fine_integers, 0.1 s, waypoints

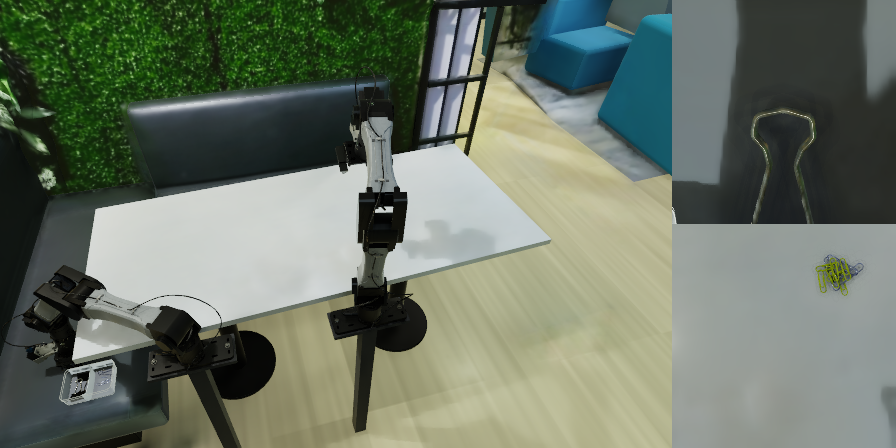R 267 -278 301, 45 -1 -89, -3 -100 -1, 92. L 259 645 -278, -7 7 -100, 100 4 -6, 59. Camera -618 23 963, 71 -19 -68, -25 -97 0
26700,-27763,30143,30554,-520,7232,9216,25909,64524,-27755,-21102,-21965,-31,5906

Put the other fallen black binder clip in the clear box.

26707,-27756,30166,30550,-508,7248,9220,25740,64535,-28326,-21086,-22087,95,5970
